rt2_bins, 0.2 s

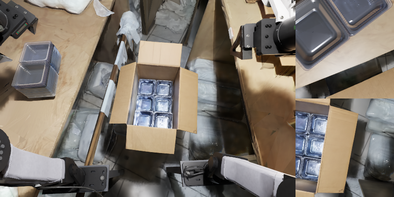R 275 -272 301, 46 2 -89, 2 -100 -1, 92. L 339 323 272, 30 21 -93, 83 -54 15, 92. Camera 24 0 588, 41 -3 -91, -4 -100 2

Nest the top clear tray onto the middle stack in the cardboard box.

0 128 128 128 128 128 128 0 136 134 124 127 124 163 0
